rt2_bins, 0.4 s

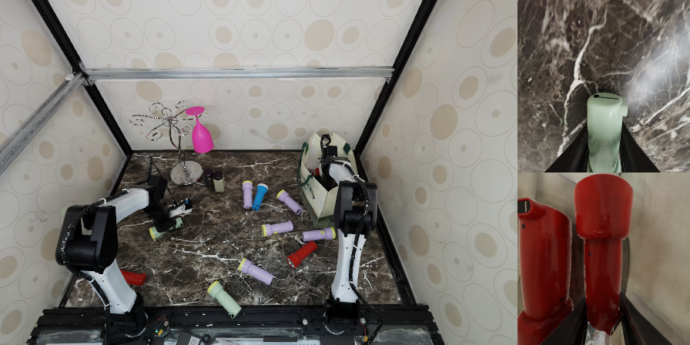R 497 -368 25, 26 -15 -96, 6 -98 17, 39. L 325 273 20, 6 -9 -99, -86 -51 -1, 36. Camera -120 -59 878, 64 -2 -77, -1 -100 1

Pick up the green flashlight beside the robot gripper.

0 128 128 127 128 128 128 203 129 126 162 124 126 130 200
